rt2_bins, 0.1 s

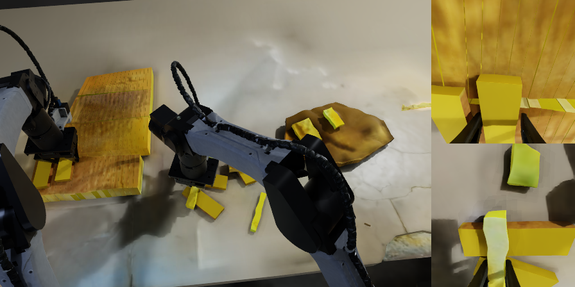R 340 32 27, 0 0 -100, -33 -94 0, 20. L 434 345 52, 0 0 -100, -4 -100 0, 45. Camera 23 22 707, 53 -6 -84, -12 -99 0

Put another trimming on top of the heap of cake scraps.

0 128 128 128 128 128 129 235 128 128 130 128 128 128 132
